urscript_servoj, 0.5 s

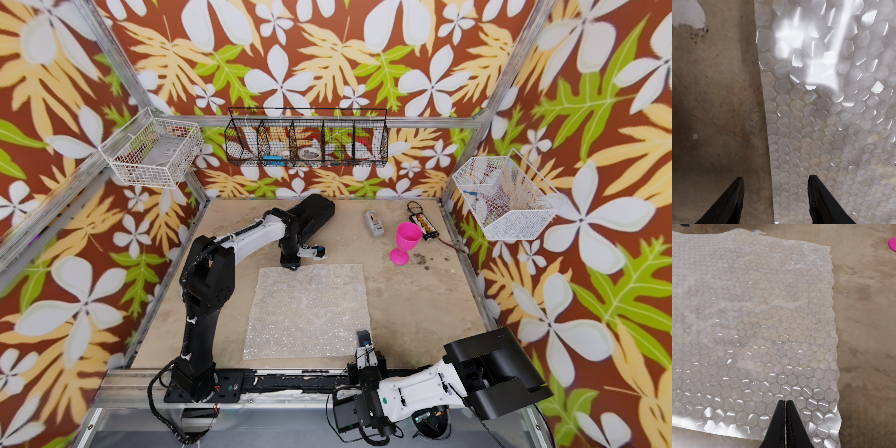R joints 103 82 24 -36 56 95, 98 -126 42, 81 15 -57, 18 -98 0, 0. L joints -29 127 103 -65 0 58, 373 98 43, -1 1 -100, -100 -4 1, 47. Camera -47 -56 796, 63 0 -78, 0 -100 0
servoj([1.7988, 1.4344, 0.4171, -0.6328, 0.9748, 1.6655]) # right
rq_move(255) # right
servoj([-0.5076, 2.2232, 1.7921, -1.1420, -0.0053, 1.0164]) # left
rq_move(125) # left

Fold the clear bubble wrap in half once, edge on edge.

servoj([1.7988, 1.4344, 0.4168, -0.6280, 0.9748, 1.6655]) # right
rq_move(254) # right
servoj([-0.5108, 2.2137, 1.7177, -1.0688, -0.0022, 1.0027]) # left
rq_move(126) # left
